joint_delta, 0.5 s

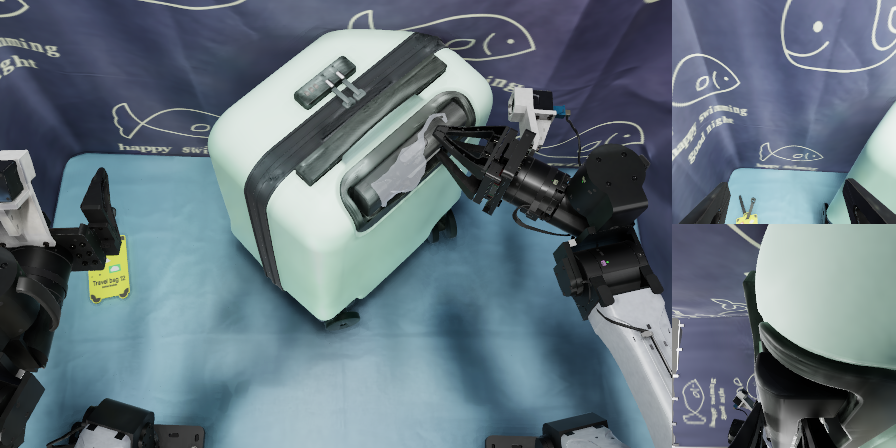R joints 15 67 59 9 -47 91, 316 -100 396, 48 88 2, 1 2 -100, 28. L joints -14 43 79 -48 -16 -6, 226 301 446, 98 4 -20, 5 -100 3, 78. Camera -79 10 1061, 40 1 -92, 3 -100 0

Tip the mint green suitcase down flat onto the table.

R470703663505190478472 L306531553462334424492
